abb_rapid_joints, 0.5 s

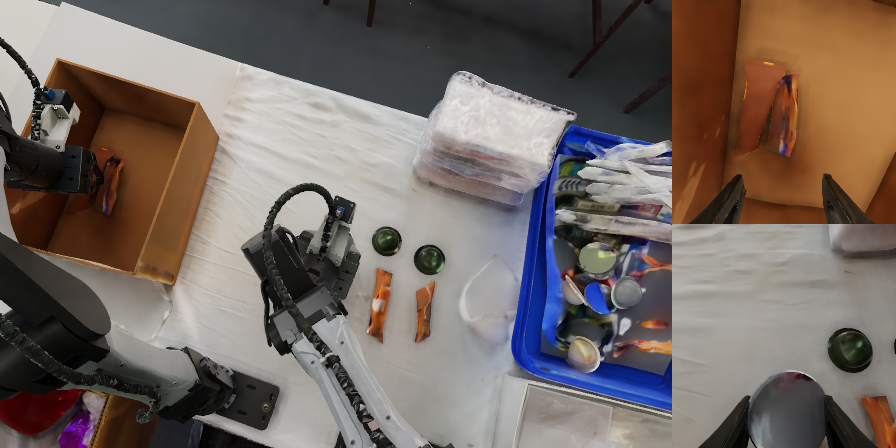R joints 52 91 46 -20 33 48, 275 46 69, 64 -6 -77, -8 -100 1, 51. L joints 54 109 86 -60 5 38, 237 462 103, 15 6 -99, 28 -96 -2, 56. Camera 150 3 775, 21 7 -97, 33 -95 0
T_ROB_R: MoveAbsJ [51.6,90.7,45.7,-20.4,32.7,48.3], vmax, fine, tool0;
T_ROB_R: g_MoveTo 51.3;
T_ROB_L: MoveAbsJ [54.5,109.0,86.3,-59.7,4.9,37.8], vmax, fine, tool0;
T_ROB_L: g_MoveTo 55.9;

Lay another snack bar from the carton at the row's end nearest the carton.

T_ROB_R: MoveAbsJ [51.6,91.0,45.7,-20.0,33.1,48.5], vmax, fine, tool0;
T_ROB_R: g_MoveTo 46.4;
T_ROB_L: MoveAbsJ [54.5,109.7,86.7,-59.9,6.2,38.0], vmax, fine, tool0;
T_ROB_L: g_MoveTo 56.2;
